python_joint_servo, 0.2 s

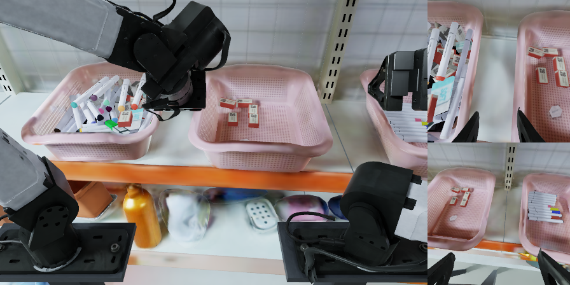R joints 55 8 53 -91 42 36, 108 -271 234, 84 3 -54, 3 -100 -1, 92. L joints -53 72 40 -25 -39 -42, 260 60 130, 76 3 -64, 3 -100 -1, 41. Camera -246 -16 425, 78 2 -62, 1 -100 -2
right.servo_j([0.956, 0.148, 0.917, -1.589, 0.735, 0.635])
right.gripper.move(0.092)
left.servo_j([-0.933, 1.265, 0.706, -0.431, -0.681, -0.739])
left.gripper.move(0.041)

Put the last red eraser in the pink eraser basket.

left.servo_j([-0.795, 0.938, 0.512, -0.531, -0.572, -0.602])
left.gripper.move(0.044)
